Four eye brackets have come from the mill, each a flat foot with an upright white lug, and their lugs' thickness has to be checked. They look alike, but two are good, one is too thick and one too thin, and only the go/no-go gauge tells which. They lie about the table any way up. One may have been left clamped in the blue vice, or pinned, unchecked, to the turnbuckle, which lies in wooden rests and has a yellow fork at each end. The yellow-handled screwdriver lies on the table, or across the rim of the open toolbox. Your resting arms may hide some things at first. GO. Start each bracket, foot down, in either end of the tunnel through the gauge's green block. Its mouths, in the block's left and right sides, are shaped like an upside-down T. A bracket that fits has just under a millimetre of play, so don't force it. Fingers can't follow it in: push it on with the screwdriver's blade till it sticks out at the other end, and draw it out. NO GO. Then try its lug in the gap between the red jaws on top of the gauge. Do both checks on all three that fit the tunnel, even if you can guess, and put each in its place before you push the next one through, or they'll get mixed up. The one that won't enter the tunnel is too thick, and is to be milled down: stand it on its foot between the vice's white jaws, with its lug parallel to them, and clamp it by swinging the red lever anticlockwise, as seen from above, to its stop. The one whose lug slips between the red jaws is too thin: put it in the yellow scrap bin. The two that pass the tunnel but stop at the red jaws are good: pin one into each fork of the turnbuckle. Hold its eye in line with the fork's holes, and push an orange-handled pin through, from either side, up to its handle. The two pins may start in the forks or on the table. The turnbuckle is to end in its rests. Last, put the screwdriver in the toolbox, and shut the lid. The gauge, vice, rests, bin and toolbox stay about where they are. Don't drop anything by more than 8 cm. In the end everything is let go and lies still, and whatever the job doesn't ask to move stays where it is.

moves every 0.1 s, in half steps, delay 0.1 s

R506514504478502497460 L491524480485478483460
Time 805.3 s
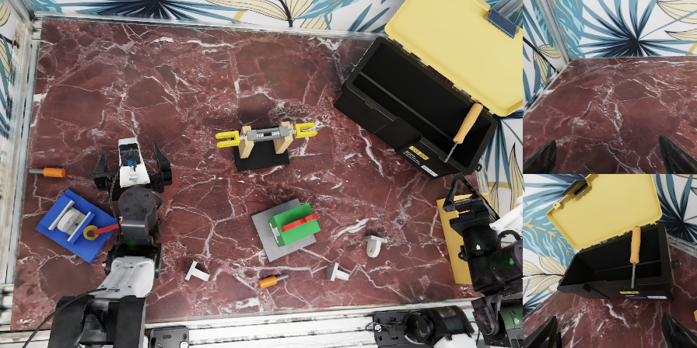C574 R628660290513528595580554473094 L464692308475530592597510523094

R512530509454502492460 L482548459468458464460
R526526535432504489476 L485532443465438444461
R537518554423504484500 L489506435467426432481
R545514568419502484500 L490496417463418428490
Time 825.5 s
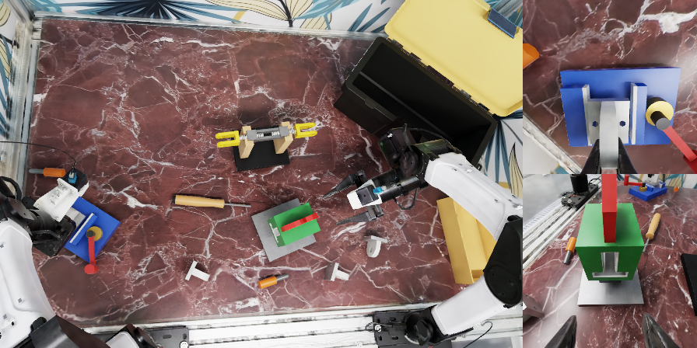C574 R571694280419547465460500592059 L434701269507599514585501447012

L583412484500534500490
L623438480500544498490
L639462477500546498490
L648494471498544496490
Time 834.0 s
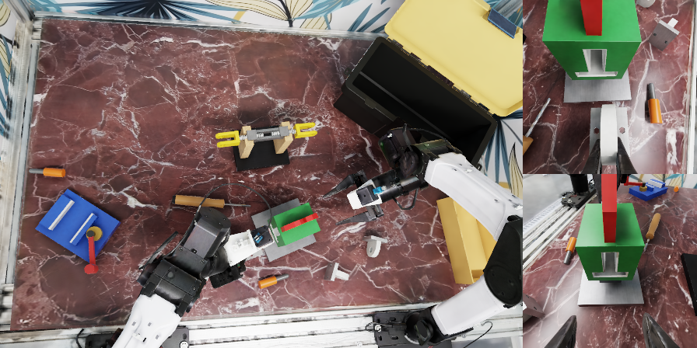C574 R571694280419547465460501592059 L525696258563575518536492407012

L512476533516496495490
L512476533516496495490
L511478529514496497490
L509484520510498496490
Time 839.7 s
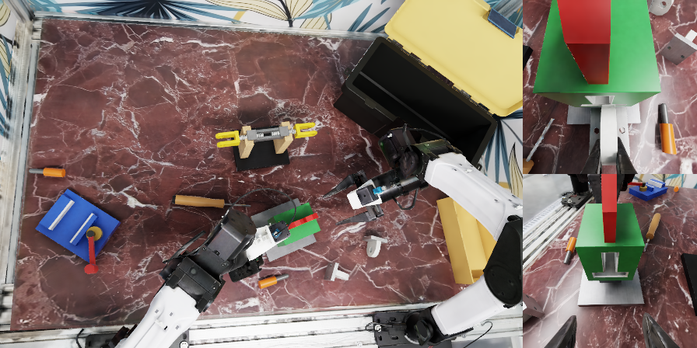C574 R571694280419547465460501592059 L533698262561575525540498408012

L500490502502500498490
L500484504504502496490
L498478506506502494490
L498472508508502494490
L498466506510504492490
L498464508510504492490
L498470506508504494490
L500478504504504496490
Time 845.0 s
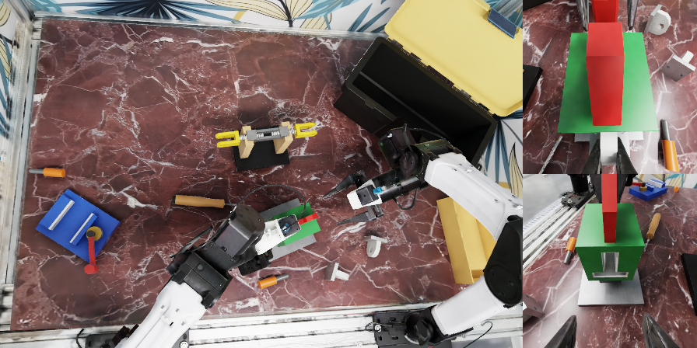C574 R571694280419547465460501592059 L538693266564572528540500408012

L504498506
L500500504
hold
hold
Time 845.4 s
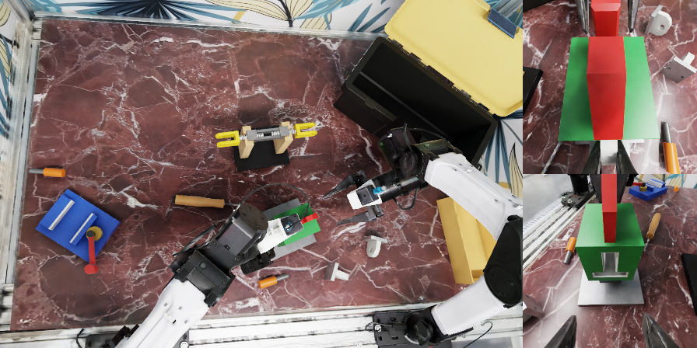C574 R571694280419547465460501592059 L538693267564572528540500408012

hold
L498500502500498500518
L498500502502498500518
L498500502502500500514
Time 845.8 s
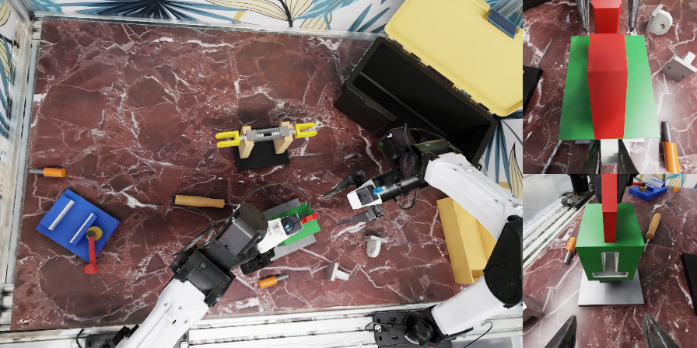C574 R571694280419547465460501592059 L538693267563572528540501408021

hold
hold
hold
L483492485496500502500
L465486474492500506500
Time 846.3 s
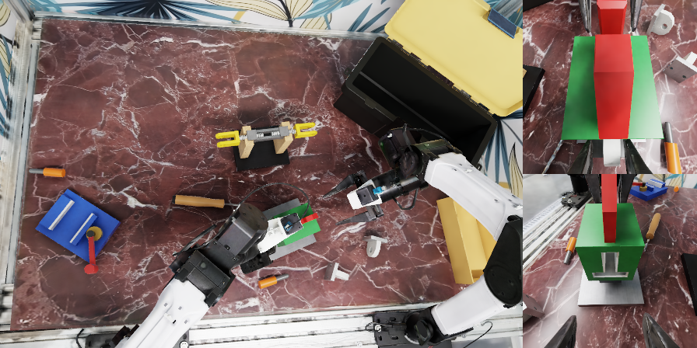C574 R571694280419547465460501592059 L538693267563572529540501409028

L452474458490506506500
L446468449488514505500
L430460449490526504527
L416456448494538502527
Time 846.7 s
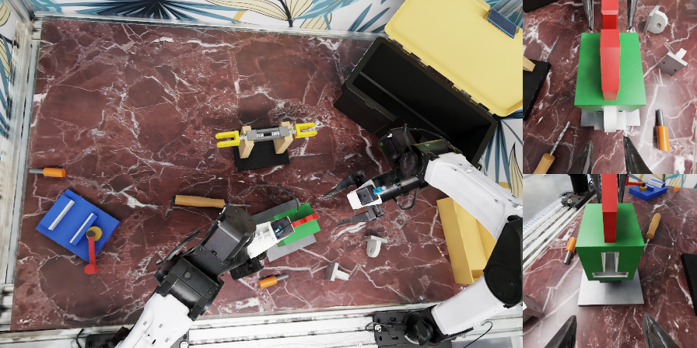C574 R571694280419547465460501592059 L531687264563573528540501408034

L391476481498538500515
L380496506500540498500
L372530532500540502500
L378548542502542504500
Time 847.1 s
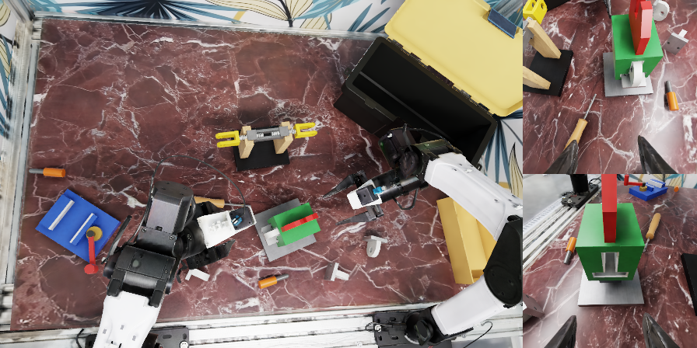C574 R571694280419547465460501592059 L511682270563573526535504406055

L394562547500540502500
L405564553500536496500
L444572549498530494500
L476578539496524492500
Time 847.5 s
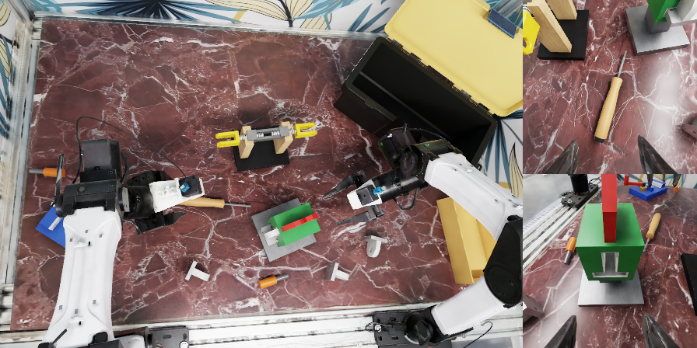C574 R571694280419547465460501592059 L489694284561577519525504403055

L513564511494518492500
L532548498494514492500
L533524490496508492500
L525514483492506492500
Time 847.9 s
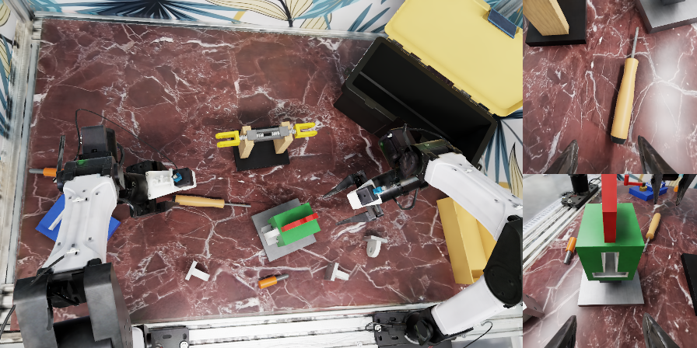C574 R571694280419547465460501592059 L488703289562577514517504401055

L517512477488502489500
L515512475487500489500
L515510473487500489500
L515510473487500489500
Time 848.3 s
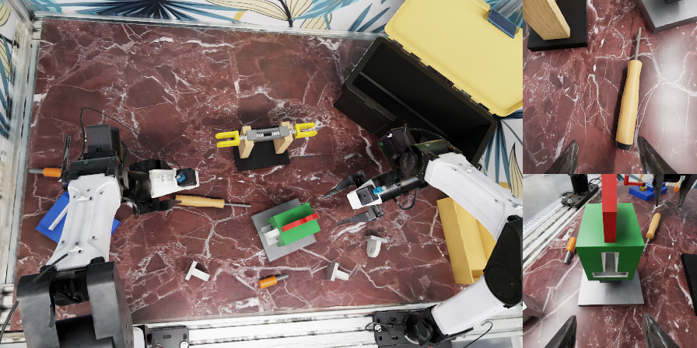C574 R571694280419547465460501592059 L489704290562577515515507401055

L513508475486502491500
L511506479488502493500
L507502484492500496500
L504498490
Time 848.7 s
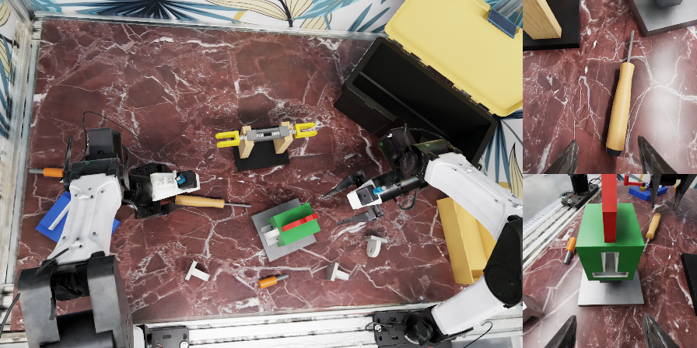C574 R571694280419547465460501592059 L490705287565575511516501401055

L502498496
hold
hold
hold
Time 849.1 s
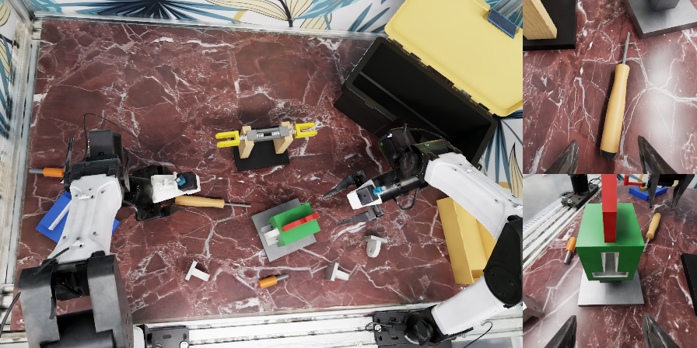C574 R571694280419547465460501592059 L491705286566575510516499401055

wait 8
L506502500502512502500
L514504501504522502500
L522512499502528502500
L526524495498528502500
L527534489496526502500
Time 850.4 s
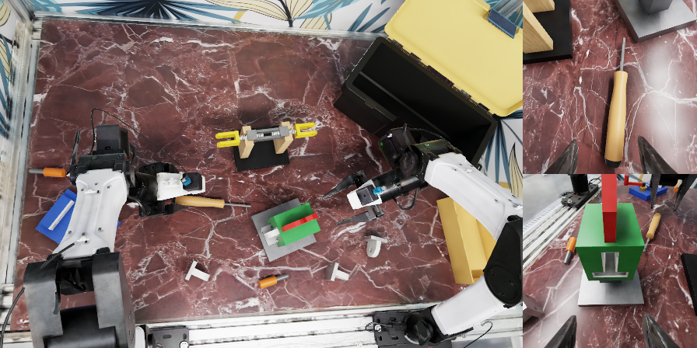C574 R571694280419547465460501592059 L493705287566575506506502400055

L526536491498524502500
L524538497500516502500
L522540503502510502500
L520540503502504504500
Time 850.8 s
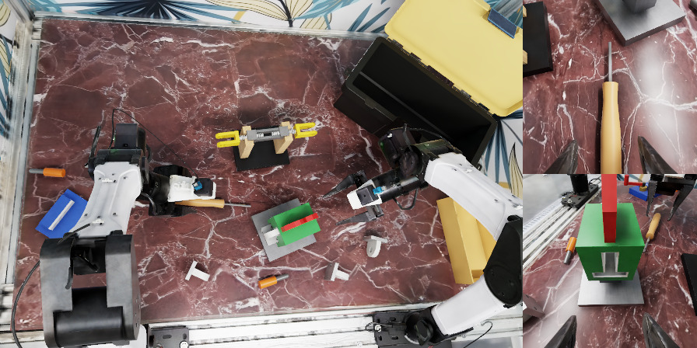C574 R571694280419547465460501592059 L499709286567574498495501400055

L518542497498500504500
L510538492494498504500
L502530494494498504500
L494524498496498502500
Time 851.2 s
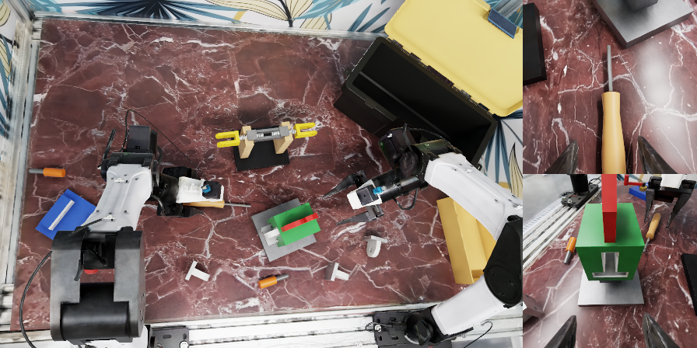C574 R571694280419547465460501592059 L502712286567574497493503400055

L494522496
L494522494494498504500
L494522494494498504500
L494518494494498502500
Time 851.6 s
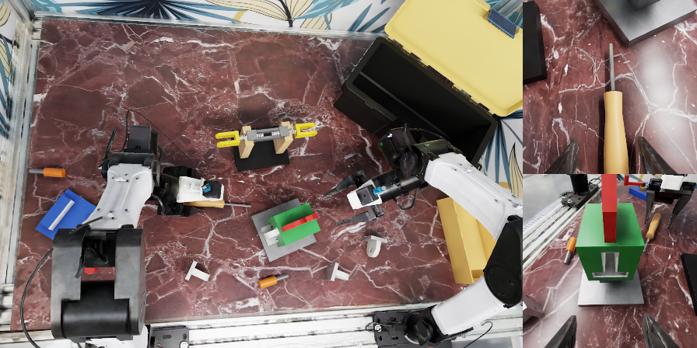C574 R571694280419547465460501592059 L502713286567575497493502400055

L494512496
L496506498
hold
hold
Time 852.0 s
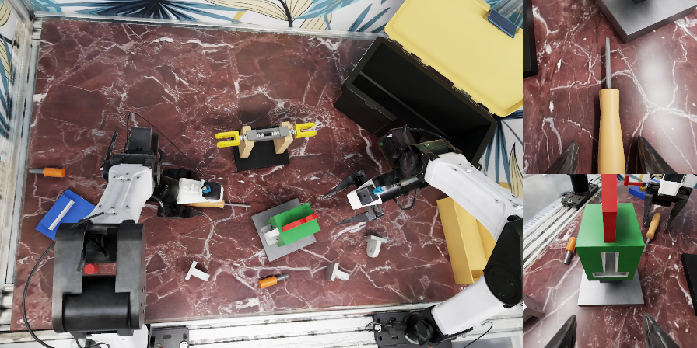C574 R571694280419547465460501592059 L502714285566575496494500400055

hold
hold
L500498500500500500460
L500498500500500500460
L500500500500500500464
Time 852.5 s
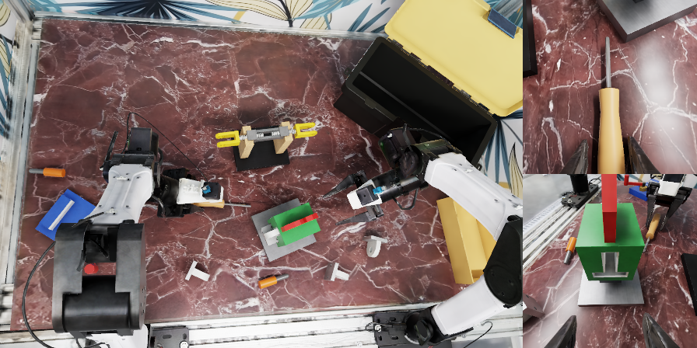C574 R571694280419547465460501592059 L502715285566575496494500400029

L500498500500500500480
L500498500500500500480
L500498500500500500480
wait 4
L500478496498500500490
L500458490494500502490
L498430490498494502490
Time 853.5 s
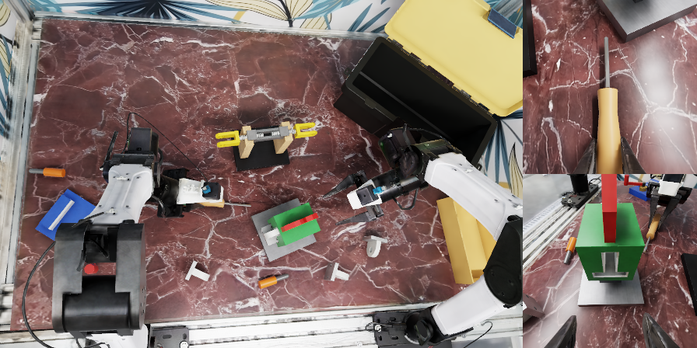C574 R571694280419547465460501592059 L502714285566575495494499400021

L496406496504490500490
L490396463508476498490
L482404425504466498490
L476434379500456498490
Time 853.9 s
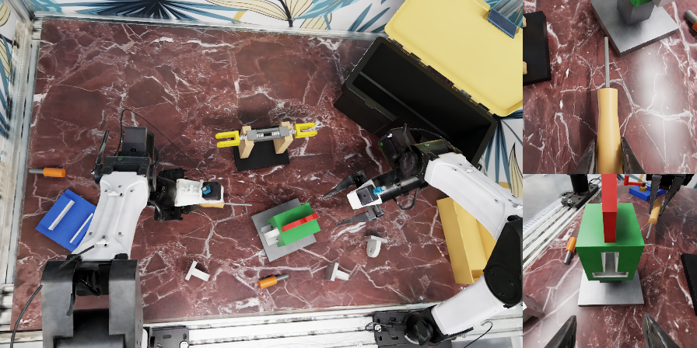C574 R571694280419547465460501592059 L501703281565576501501501400021

L477456363496452496490
L488478369494446496490
L500486386492440496490
L531488441500452496490
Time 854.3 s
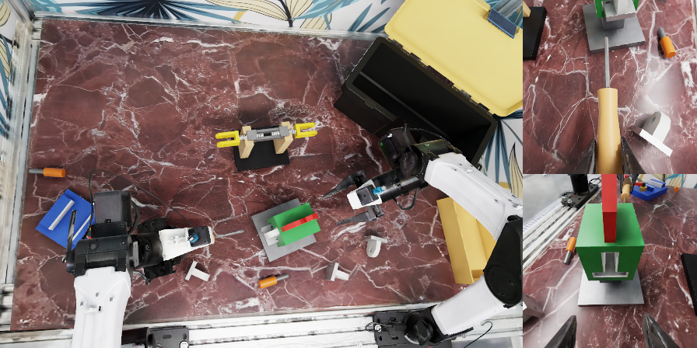C574 R571694280419547465460501592059 L497696258563576518526502404021

L553486491504462496490
L559492515504484496490
L549498522502492498490
L525494529506492498490
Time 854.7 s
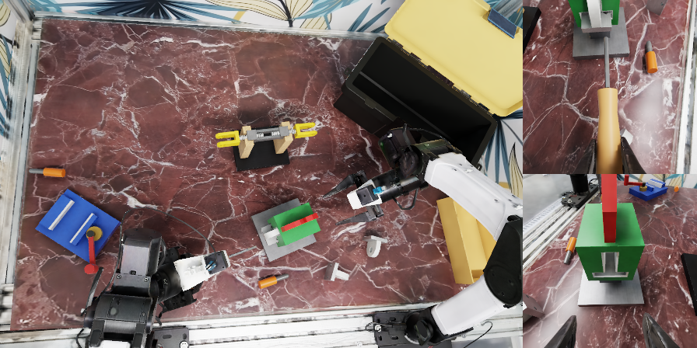C574 R571694280419547465460501592059 L505696250560576524536501407021

L513490529510492498490
L505488526512494499490
L505488522512498499490
L505490518510500498490
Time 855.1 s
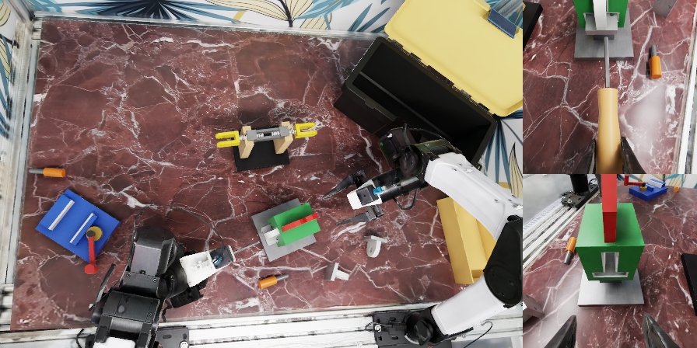C574 R571694280419547465460501592059 L507696251559577525539499408021

L507488518512500497490
L505488516510500496490
L504492510508500498490
L502496506
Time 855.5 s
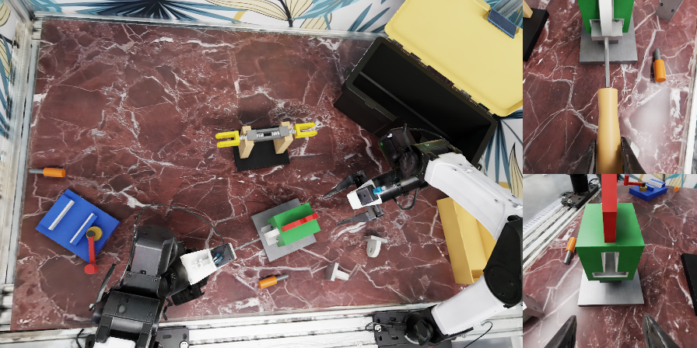C574 R571694280419547465460501592059 L507695253560575528540502408021

hold
hold
hold
hold
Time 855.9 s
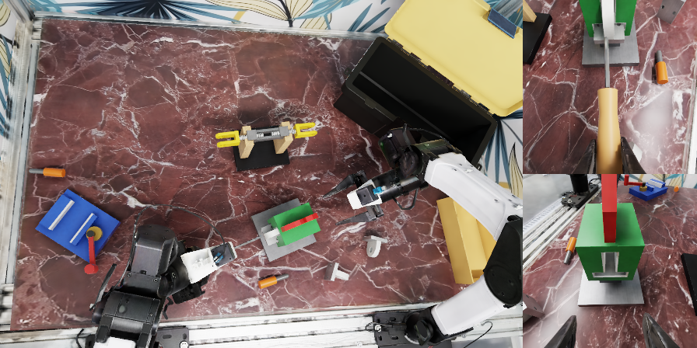C574 R571694280419547465460501592059 L507695254560575529540503408021

L506504498
L510506500
L516506503
L514504507
L513502511
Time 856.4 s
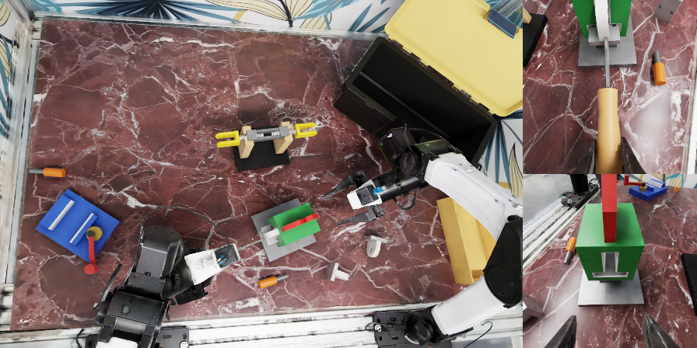C574 R571694280419547465460501592059 L509696253560575528538504408021

L513502511
L515502513
L515502513
L515502515
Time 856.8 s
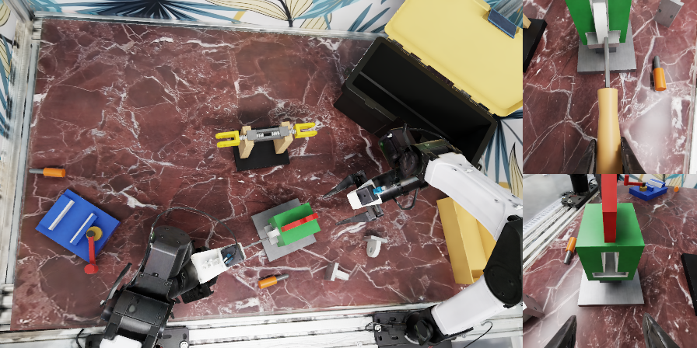C574 R571694280419547465460501592059 L512696254560575528538504408021

L515500515
L515498515
L515496515
L515496517
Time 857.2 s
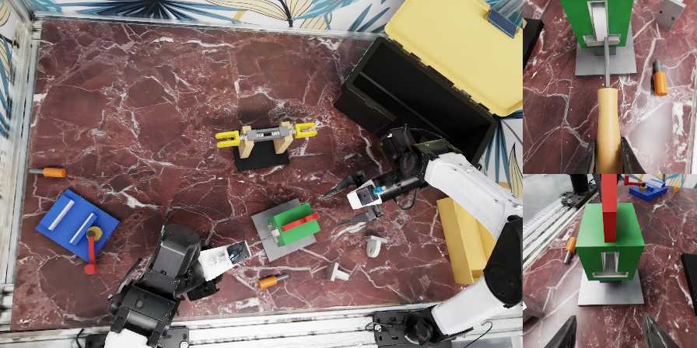C574 R571694280419547465460501592059 L514697254560575527538503408021

L517494519
L519492519
L519490519
L519488521
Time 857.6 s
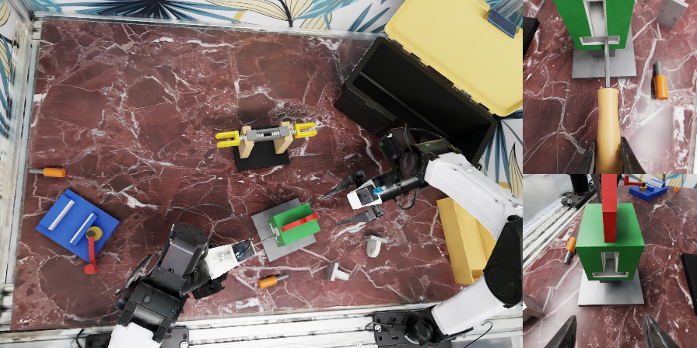C574 R571694280419547465460501592059 L516698255559576526538502408021

L521486523506498498490
L521484525506498498490
L521484525506498498490
L521482525506498498490
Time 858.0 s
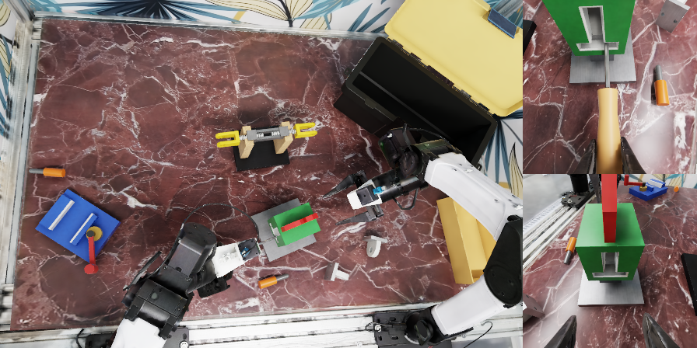C574 R571694280419547465460501592059 L519698256559576526538502408021

L521482525506496498490
L523482525506496498490
L521484525506496498490
L521484527506498498490
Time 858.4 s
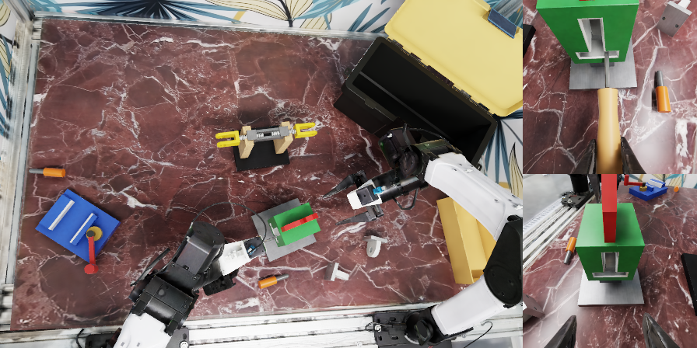C574 R571694280419547465460501592059 L521698257559576526538502408021

L521484527504498498490
L523484525504498498490
L523484523506498498490
L523484523506496498490
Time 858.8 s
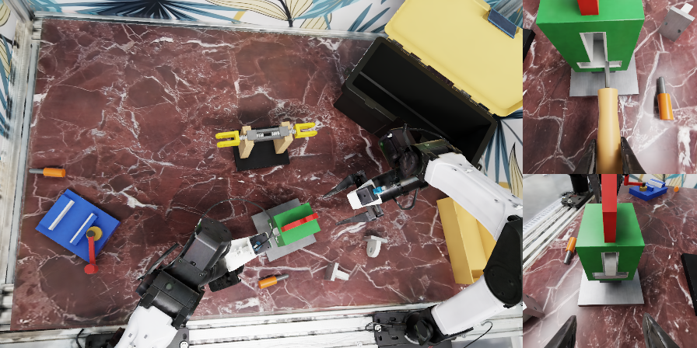C574 R571694280419547465460501592059 L524698258559576526538502408021

L523484525506496498490
L523484525504496498490
L519484525504496498490
L515484523506498498490
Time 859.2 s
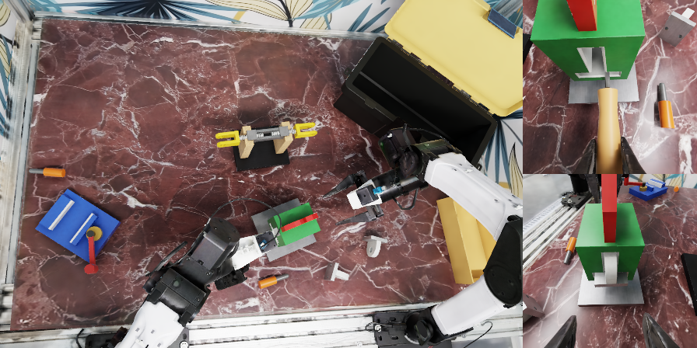C574 R571694280419547465460501592059 L526698259559576526538502408021

L511484521506498498490
L509484518506498498490
L507484516506498498490
L507484516506498498490
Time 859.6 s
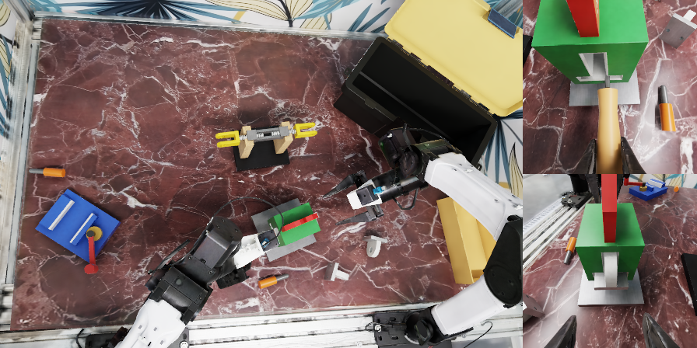C574 R571694280419547465460501592059 L527698260559576526539502408021

L507484516506498496490
L507486514
L507488512
L504492508
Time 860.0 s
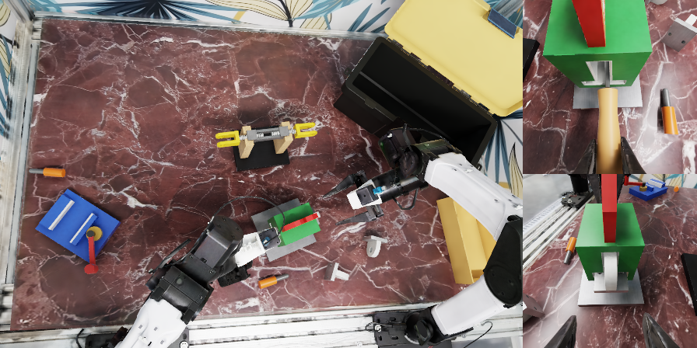C574 R571694280419547465460501592059 L527697261559576528539503408021

L502496504
hold
hold
hold
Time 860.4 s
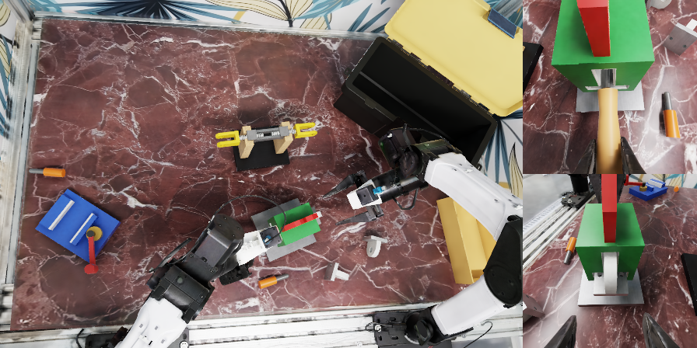C574 R571694280419547465460501592059 L528696262560575529539504408021

hold
R490502498498500500500 L479504487496502502490
R478504497 L459506474494502504490
R472508495 L442508461494504504490
R466510490496500502500 L433516447492506504490
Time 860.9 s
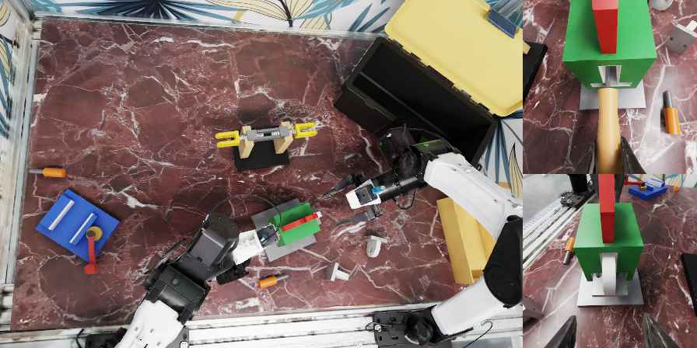C574 R570694280420548465460501592059 L526695262560574530540504408021

R470510491 L427526438490510508490
R472508493 L429530430488516507490
R472508495 L418522450492510508490
R472508493 L405512469496504504490
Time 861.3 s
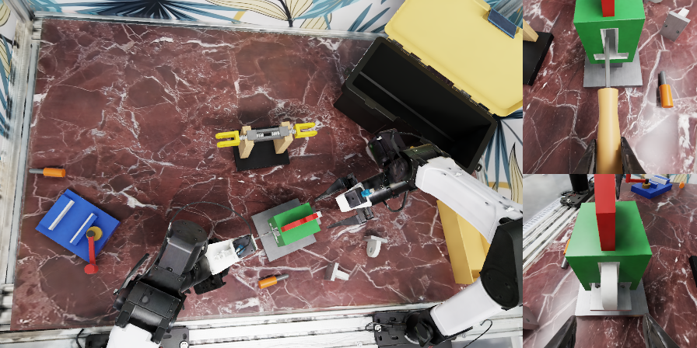C574 R566696278420548463460503591059 L515694258561573531540505408021

R472504493 L446496539498498502490
R474502491500502504500 L502480592498502498490
R478496495 L562482629500510494490
R484490501 L581494648504506492490
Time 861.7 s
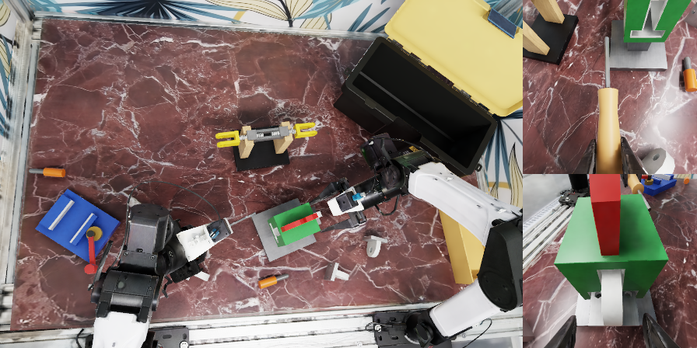C574 R563699276421548462460505591059 L506693267557575533545505411021

R490486504502502506500 L567528611504502494490
R492486502502502506500 L548554580
R492486502504500506500 L522574537500496500490
R492486502504500506500 L511580513496498502490
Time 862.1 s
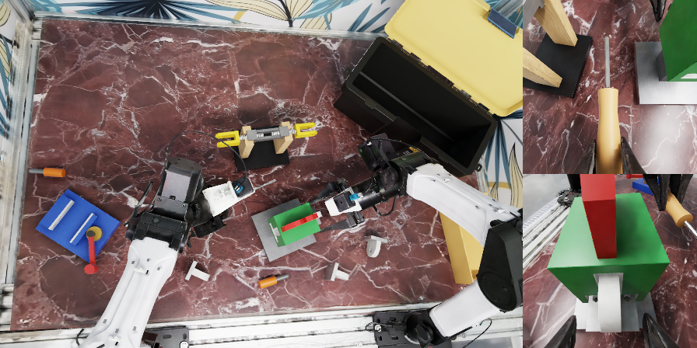C574 R563699276421548463460506592059 L516699285559574532543504410021

R492486500504500506500 L502574492494498502490
R494488500 L499568484492500502490
R496492500 L499560480492500502490
L499556480490500502490
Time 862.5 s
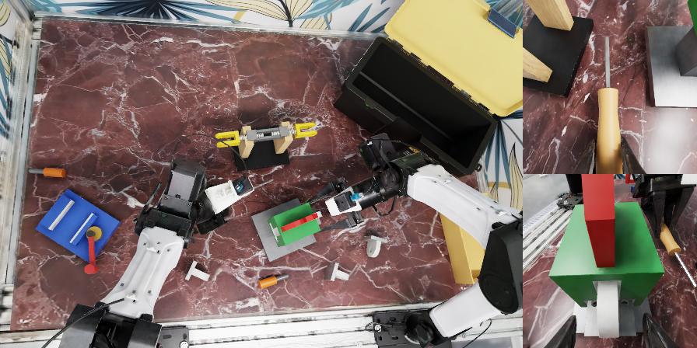C574 R562698276419547464460503592059 L517708286559575531544503410021

L499544480492500502490
L497530480492502502490
L497520480492502502490
L497518478492502502490
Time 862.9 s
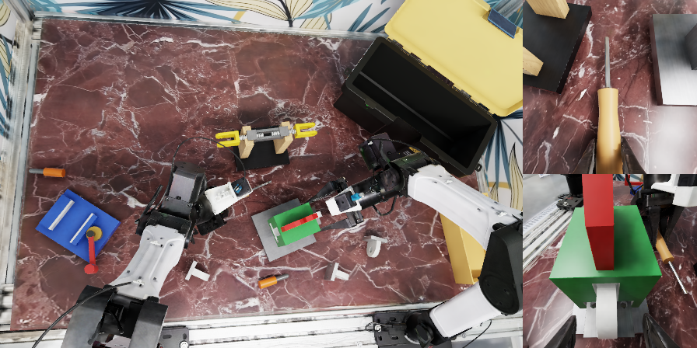C574 R561698276419546464460503592059 L517712286558575531544503410021

L497520478492502502490
L497520478492502504490
L499518478492502502490
L499514484494502502490
L501510486
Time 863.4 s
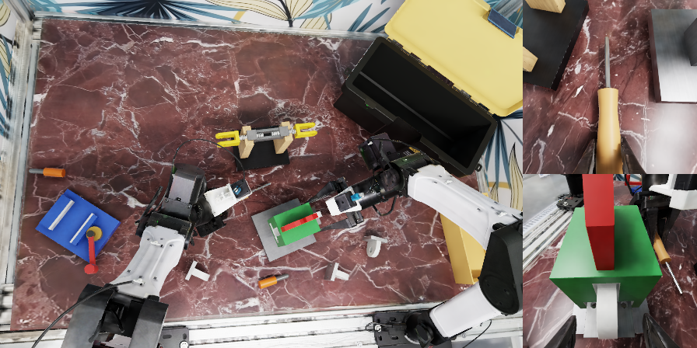C574 R561698276419546464460503592059 L516714285558576530544502410021

L500506490
L500502494
hold
hold
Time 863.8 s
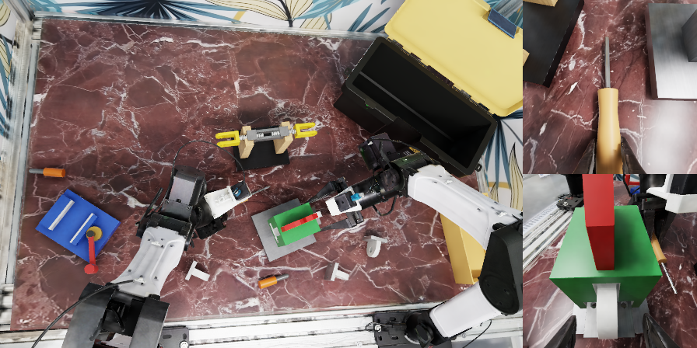C574 R561698276419546464460503592059 L516715284558576529544501410021

hold
R500500500500500498460 L500500498498500500524
R500500500500500498460 L500500498498500500524
R502500500500500500460 L500500498498500500520
R502500500500500500461
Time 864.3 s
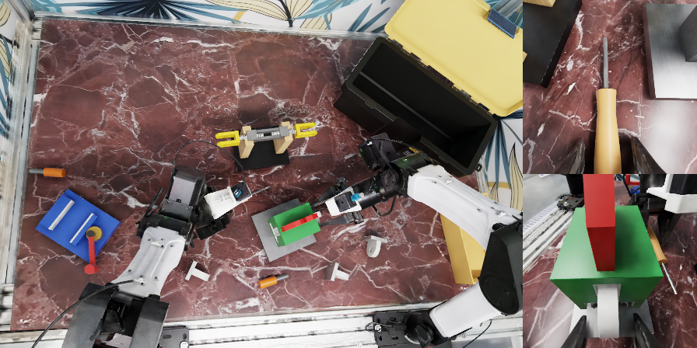C574 R561698276419546464460503592040 L516715284559576528543500410043

R502500500500500500461
R502500500500500500461
L496486496496498502500
L496472490494498504500
L496456496498498502500
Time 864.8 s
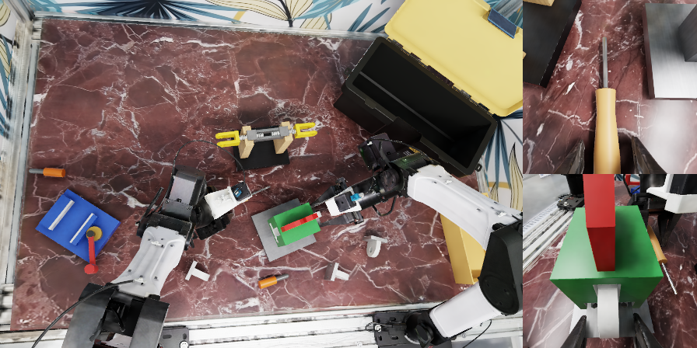C574 R561698276419546464460503592040 L516714283558577527543499410043

L502444508506498500500
R516500501498500498490 L503452516508500498500
R530498503496498498490 L503468516508500498500
R540498508 L501482512
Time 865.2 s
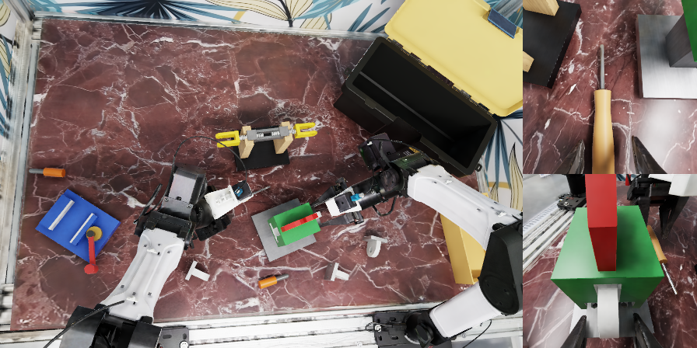C574 R562698276419547464460502592040 L516709282558578526543498410043

R544500510494498498490 L502484510506498498500
R543500514492502498490 L501484514508498498500
R545502516492506496490 L503482514508498498500
R560494511483528479490 L503484514508498498500
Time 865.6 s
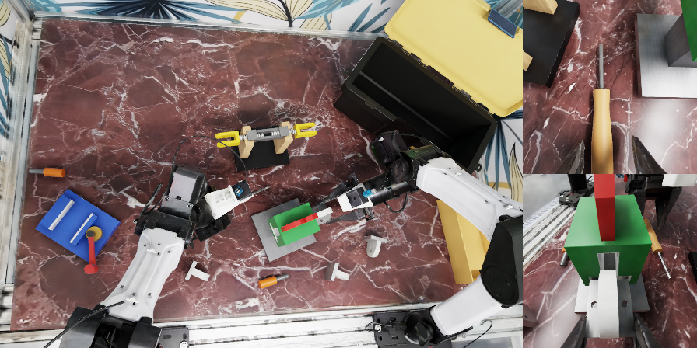C574 R568697279419547465462503592040 L516709282557578525543497410043

R574488506474546463490 L503484514508500498500
R569460481472566449490 L501488512
R555434471477576443490 L502492510
R532422467481584439490 L502496506
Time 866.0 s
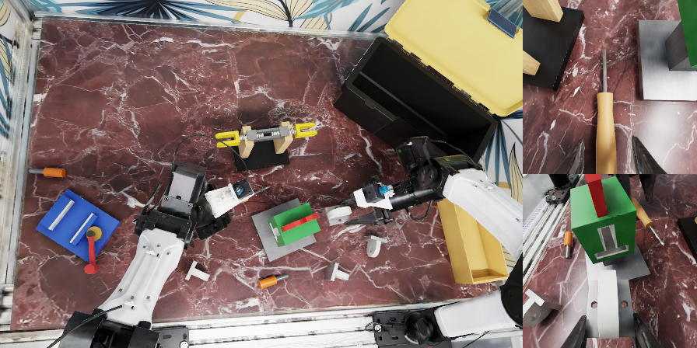C574 R579693277421558478484517597040 L516708283558577527543500410043

R513422475481590441490
R495428478479594441490
R491430480477602441490
R483422485479604443490
